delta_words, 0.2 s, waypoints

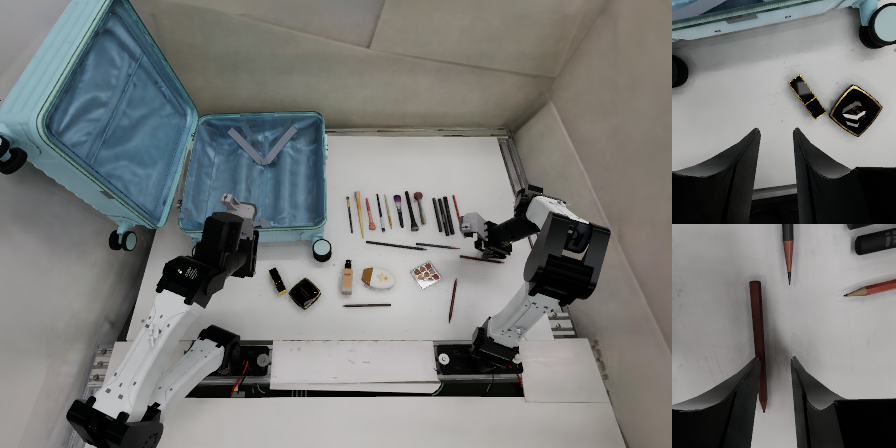R 415 935 458, -42 90 9, 15 -2 99, 26. L -210 777 364, 11 74 66, 98 1 -17, 28. Camera 965, 0 86 51, 100 0 0

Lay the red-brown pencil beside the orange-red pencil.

R left 2 down 13 near 12 tipnear 3 tipleft 1 close 1 L left 1 down 1 tipaway 0 open 1
